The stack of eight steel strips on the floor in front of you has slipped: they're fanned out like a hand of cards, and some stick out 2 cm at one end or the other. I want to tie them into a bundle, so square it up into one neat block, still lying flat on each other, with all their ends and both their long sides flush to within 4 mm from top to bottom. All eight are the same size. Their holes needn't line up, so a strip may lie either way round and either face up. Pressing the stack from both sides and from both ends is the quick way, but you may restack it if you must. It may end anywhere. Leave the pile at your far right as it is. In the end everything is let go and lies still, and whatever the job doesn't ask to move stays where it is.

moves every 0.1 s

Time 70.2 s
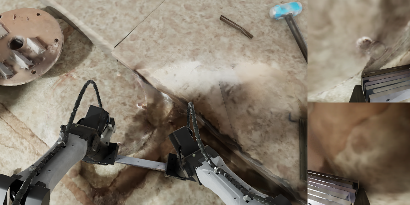C568 R513725279473596502595527483000 L466722288524597493596475485000

R499502503 L491497506503501502500
R499502503 L495501505502501502500
R499502503 L500503503502501502500
R499502503 L503506502
R499502503502498501500 L511504499501501499500
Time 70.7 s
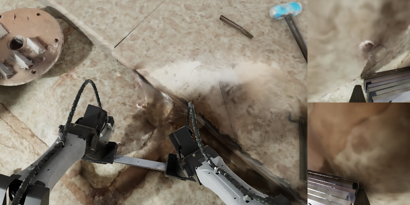C568 R513725279473596502595527483000 L466723289525597495595475483000

R499502503 L518502496499501495500
R493499507504498504500 L522498496498501491500
R487496510505497506500 L529496495497502486500
R485496511506497508500 L536493494497504483500
R483496512506496509500 L541491493497504480500
R482496512506496509500 L543491492497505479500
R481496512506496509500 L547489492496505477500
R480496512506496510500 L549488491496505476500
R479495512506496510500 L552487491496506475500
R479495512506495511500 L555486490496506474500
R479496511506495510500 L557484490496506472500
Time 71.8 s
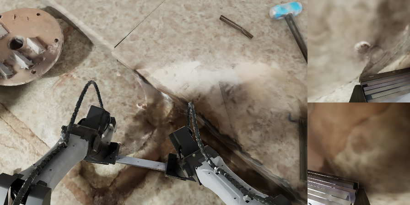C568 R513725279472596502595527483000 L467723289525597495595474484000

R480497511506496510500 L560482489495507471500
R480498510505496510500 L561482489495507470500
R480498510505495510500 L561482489495507470500
R480498510505495510500 L560482489495507470500
R480498510505496510500 L560482489496507470500
R480498510505496510500 L561482489496507470500
R480498510505495510500 L561482489495507470500
R480498510505495510500 L560482489495507470500
R480498510505496510500 L561482489496508470500
R480498510505495510500 L561482489496508470500
R484497510505496508500 L546486491496506477500
R488497509505497506500 L533490494497504483500
R490497509505497505500 L527492495498503486500
R492499508504498504500 L518493496498503489500
R494500506504498503500 L511494497498502492500
R496500505503498502500 L506494498499501495500
R497501504503498502500 L502495499499501497500
R498502504503498501500 L498496500499500499500
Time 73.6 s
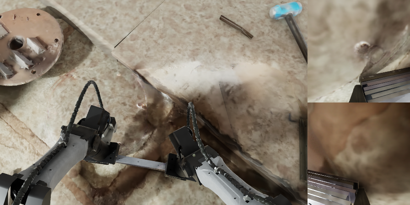C568 R513725279472596502595527483000 L467723289525597495595474484000

R499502503502498501500 L496496500500500500500
R499502503 L495496501
R499502503 L495493501
R499502503 L494491501
R499502503 L494490501
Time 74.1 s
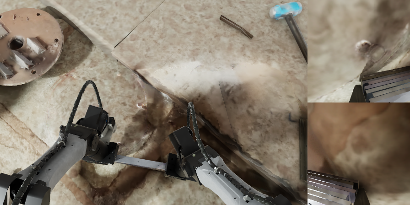C568 R513725279472596502595527483000 L466723288526596494595473484000

R499502503 L497490502
R499502503 L499489503
R499502503 L500490504
R499502503 L500490505
R499502503 L500490505
R499502503 L499491505
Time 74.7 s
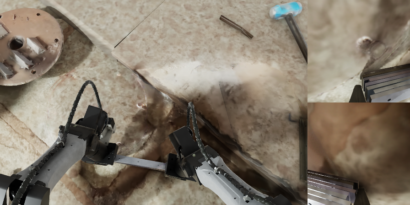C568 R513725279472596502595527483000 L466722288526596493595473484000

R499502503 L499491505
R499502503 L499492505
R499502503 L499496502
R499502503 L498499500
R499502503 L498501499
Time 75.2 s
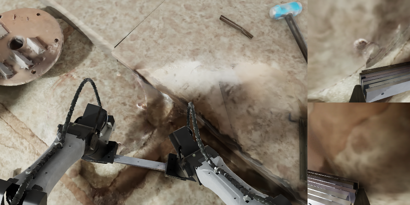C568 R513725279472596502595527483000 L466720289527596495595473484000

R499502503 L498501500
R499502503
R499502503
R499502503
R499502503
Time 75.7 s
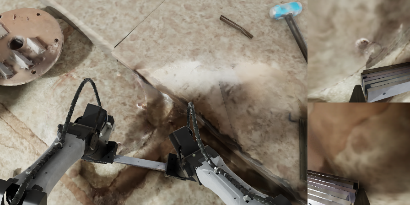C568 R513725279472596502595527483000 L466720289526597495595474484000

R499502503
R499502503 L502501500500500502500
R499502503 L503502500
R499502503 L508501500500500500500
R499502503 L513500499499500497500
R496501505503498502500 L519497499499501493500
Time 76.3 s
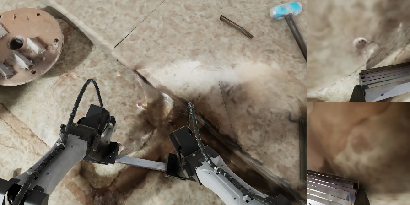C568 R513725279472596502595527483000 L467720288524597495596475483000

R493499507504498504500 L524495499499501490500
R493499507504498504500 L524495498499502490500
R490498509505497505500 L529493497498503488500
R489497509505497506500 L533492497498503486500
R487496510505497507500 L535491497498503485500
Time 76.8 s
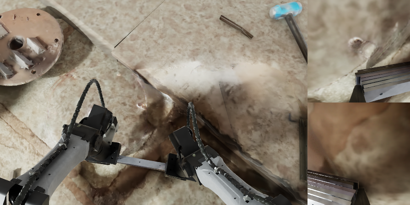C568 R513725279472596502595527483000 L468720288524597495596476483000

R486496511506497507500 L533492497498503485500
R485496511506497507500 L535491497498503483500
R484496511506496508500 L538490497498504482500
R483496512506496508500 L540489496498504481500
R482496512506496509500 L543488496498505479500
R482496512506496509500 L543488496498505479500
R482496512506496509500 L543488496498505479500
R482496512506496509500 L543488496498505479500
R482496512506496509500 L543488496498505479500
R482496512506496509500 L543488496498505479500
R482496512506496509500 L543488496498505479500
R482496512506496509500 L543488496498505479500
R482496512506496509500 L543488496498505479500
R482496512506496509500 L543488496498505479500
R490499508504497505500 L528492498499503486500
R498502504503498501500 L513497500499502494500
R500502503502498500500 L510498500499501495500
R499502503 L498499502500501499500
R499502503 L486500504500500503500
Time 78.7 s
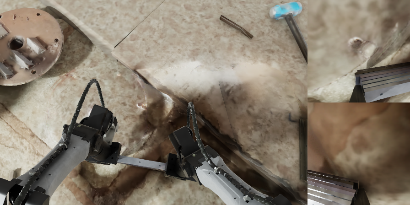C568 R513725279472596502595528483000 L468720288524597495596476484000

R499502503 L484502505
R499502503 L484504505
R499502503 L491508503
R499502503 L496511500
R499502503 L501514499
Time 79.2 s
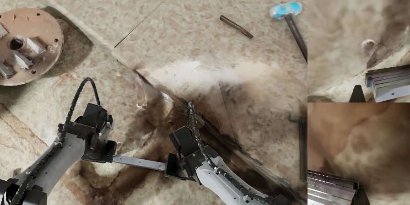C568 R513725279472596502595528483000 L464720290522598496596478484000

R499502503 L503516497
R499502503 L505515495
R499502503 L506513494
R499502503 L511510493498501497500
R499502503 L516508492497501494500
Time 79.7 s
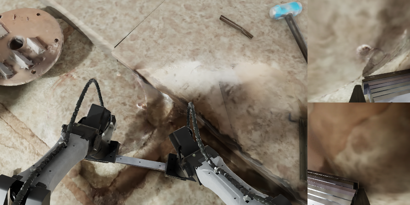C568 R513725279472596502595528483000 L466722290523597497596477483000

R495500506504498503500 L520505491496501490500
R490498509505497505500 L525502491495502487500
R486497510505497507500 L532499490495503483500
R483496511506496508500 L538496489494504480500
R483496512506496509500 L539496489494504479500
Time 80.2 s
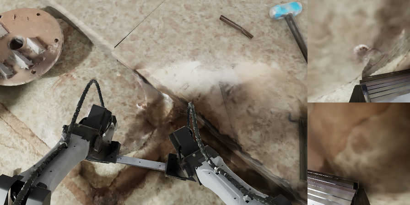C568 R513725279472596502595528483000 L467722290524597497596476483000

R482496512506496509500 L543494488494505478500
R481496512506496509500 L545493488495506478500
R480495512506496510500 L547492488495506477500
R479496512506496510500 L549492488495506477500
R480496512506496510500 L550490488494506475500
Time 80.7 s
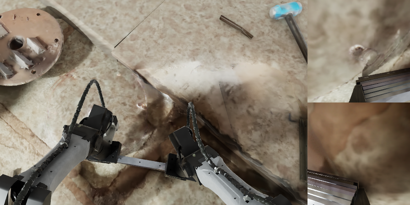C568 R513725279472596502595528483000 L468722290525597497595475484000

R480497511506496510500 L552489487494507474500
R480498510505496510500 L555488486494507472500
R480498510505496510500 L556487486494507472500
R480498510505496510500 L556487486494507472500
R480498510505496510500 L555487486494507472500
R480498510505496510500 L555487486494508472500
R480498510505496510500 L555487486494508472500
R480498510505496510500 L555487486494508472500
R480498510505496510500 L556487486494508472500
R480498510505496510500 L555487486494508472500
R480498510505496510500 L555487486494508472500
R485498510505497507500 L540491489495505480500
R490497509505497505500 L525494491496503487500
R490497509505498505500 L525494491496503488500
R493499507504498504500 L513495493496502492500
R495500506503498502500 L503497494497501496500
R497501505503498501500 L496498496498501499500
R499502504 L490498498498500501500
R500502503502498500500 L489499498498500502500
R499502503 L487501501
R499502503 L488502502500501502500
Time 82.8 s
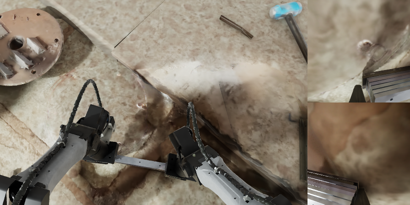C568 R513725279472596502595528483000 L465722289524597495596476485000

R499502503 L491502502
R499502503 L496504501
R499502503 L500506500
R499502503 L501507499
R499502503 L504508499
R499502503 L505509497
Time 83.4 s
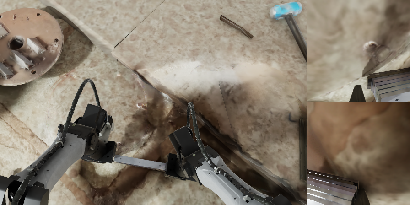C568 R513725279472596502595528483000 L464722290523597496596477484000

R499502503 L505509497
R499502503 L503509496
R499502503 L501509495
R499502503 L500509495
R499502503 L500509495
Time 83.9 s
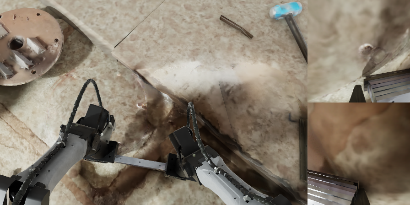C568 R513725279472596502595528483000 L466722290523597497596477483000

R499502503 L499509495
R499502503 L499508495
R499502503 L499505496
R499502503 L500502498
R499502503
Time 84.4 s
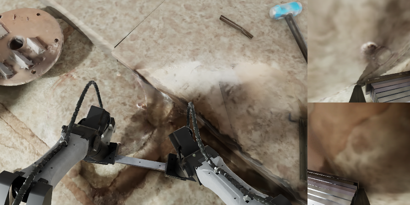C568 R513725279472596502595528483000 L465724289522597495596477484000

R499502503
R499502503
R499502503 L505500499500500499500
R499502503 L510499498500500497500
R497501505503498502500 L517497497499501493500
R494500506503498503500 L522495497498502489500
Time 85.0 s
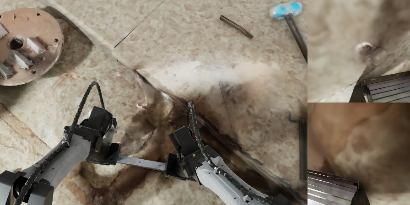C568 R513725279472596502595528483000 L467724289522597495596477484000

R489498509505497505500 L529492496498503485500
R485496511506497508500 L536489495497504481500
R485496511506497508500 L536489495497504481500
R483496512506496508500 L541487494497504478500
R482496512506496509500 L546485494497505477500
R480496512506496510500 L549484493497505475500
R480496512506496510500 L551483493497505474500
R480496511506496510500 L553482492496505473500
R480497511506496510500 L552481493496506473500
R481497510505496509500 L555480492496506472500
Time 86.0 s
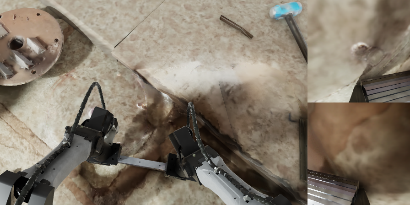C568 R513725279472596502595528484000 L468724288523597495596476484000

R481498510505496509500 L557478492496507470500
R481498510505496509500 L558478492496507470500
R481498510505496509500 L558478492496507470500
R481498510505496509500 L558478492496507470500
R481498510505496509500 L558478492496507470500
R481498510505496509500 L558478492496507470500
R481498510505496509500 L558478492496507470500
R481498510505496509500 L558478492496507470500
R481498510505496509500 L558478492496507470500
R481498510505496509500 L558478492496507470500
R484497509505496508500 L543483494497505477500
R486497509505497507500 L528487496498503484500
R487497509505497507500 L525489497498503486500
R496495507504498504500 L511493499499501493500
R506494506504500500500 L497498501500499500500
R506494506504500500500 L497498501
R510492504504499499500 L493495502500500498500
R514490503503499497500 L490493503500500497500
R516483502505491497514 L488485504502508497514
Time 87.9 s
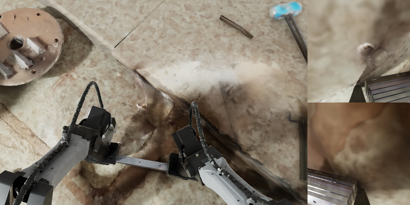C568 R515724280472596503595528484001 L466724289523597495596476485001

R515477501507483497506 L489477503504517496506
R511470503509476497512 L495468503507525496512
R507465506511472497507 L498462504508528495507
R502466508512470498524 L503464503509530495525
R500471506512470497518 L505468500508530496518
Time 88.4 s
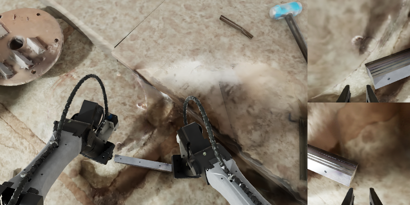C568 R517716279472596503596528509023 L464717290524597495589476461023

R496479505511470498529 L509477497507530495528
R493484506512471500520 L513482496507530493520
R487489509513470502527 L518487497508530491527
R484492510514470503517 L522490498509530489517
R481495512515470504524 L522494499510530488524
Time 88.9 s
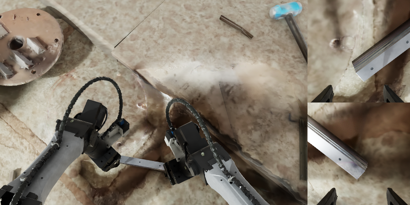C568 R515713278471596501585526546072 L467714288526596492567476430071

R481499513515470505516 L522497501511530488516
R484504513516471505512 L517503500511530488512
R488509511516471505500 L514508500511530488505
R492513508515470504500 L511512501511530489500
R494514508515470503500 L509514502511530490500
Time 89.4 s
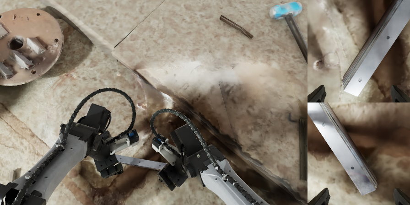C568 R511717279465594502564522574087 L471718286532594492536480409088

R495513509516470503494 L507514503511530491494
R496513510517470503494 L507514504512530491494
R496512510517470502487 L506512504512530492486
R496511511517470501490 L505511504513530492490
R496508511516472501483 L505508504512527492483
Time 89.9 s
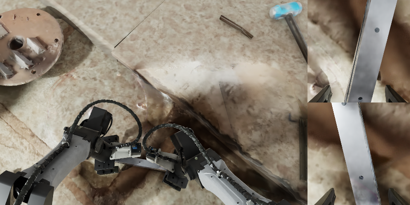C568 R510724279463593503533511594069 L472723287534594493502492400069

R497507510515475501487 L504509501510525493488
R499502506510482500479 L503505498505518495479
R500498503506489500486 L502501495501511496485
R501498502503494500460 L501500493498506497460
R501498502502497500465 L500501495498504498465
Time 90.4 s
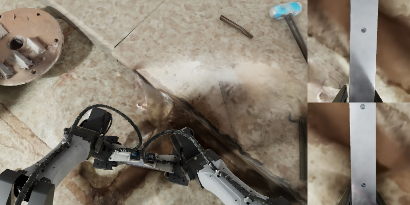C568 R510724281462592505517502599025 L473724288536593494484500401026

R501497502501498500481 L500501496498503498481
R501498501501498500490 L500501497498501499490
R501498501501498500490 L500500498498500499490
R501498501501498500490 L500500498498500499490
R501497501501498500514 L500500498498500499514
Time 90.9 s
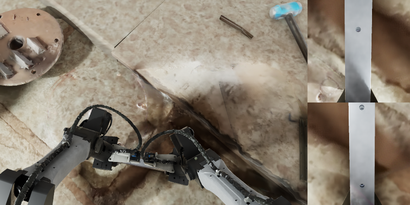C568 R510724281462592505517501599022 L473724288536593494483500402023

R500496501501498500507 L500499498498500499507
R500491501501499500522 L500494498498500499522
R499486503501500501515 L500489497499500499515
R500471504502501501527 L499474500500500499527
R500457506502502502518 L498460503501500499518
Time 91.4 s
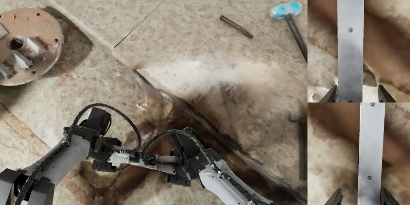C568 R511721279463593503513502599058 L472722286536593490483496402058

R505440506502502502525 L494439506503500499526
R510432501501502501517 L490425506503500499517
R510452496498502500509 L491443500501501499508
R508476491496501499500 L493467493
R505496489494501498500 L496489487497502500500
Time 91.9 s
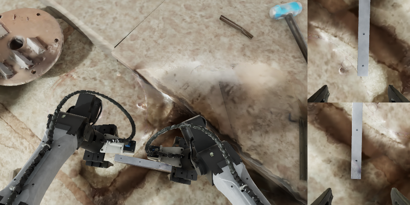C568 R512702282460592507514498599079 L470704290537593494484500401079

R503500493496501498500 L498493491
R501498499 L499493496
R500498501 L500493498
R499497503 L500493500
R499497503 L501494501
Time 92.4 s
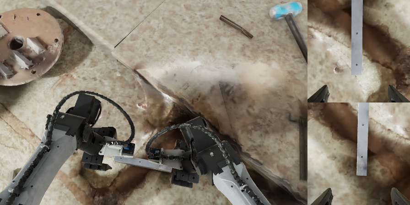C568 R513703280462592505514501599079 L469703288537593492483498402079

R499497504 L501496501
R499498503 L502498501
R500499502 L501499501
hold
hold
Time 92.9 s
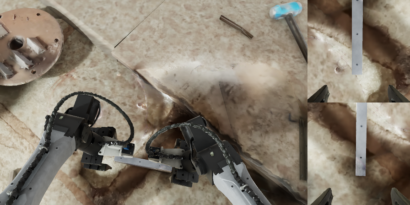C568 R513702280461592505515501599079 L470703288538592492483499402079

hold
hold
hold
hold
hold
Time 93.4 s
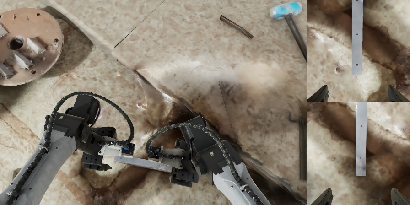C568 R513702280461592505515501599079 L470702288538592492483499402079

hold
hold
hold
hold
hold
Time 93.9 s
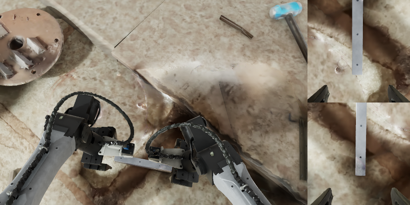C568 R513702280462592505515501599079 L470702288538592492483499402079

done
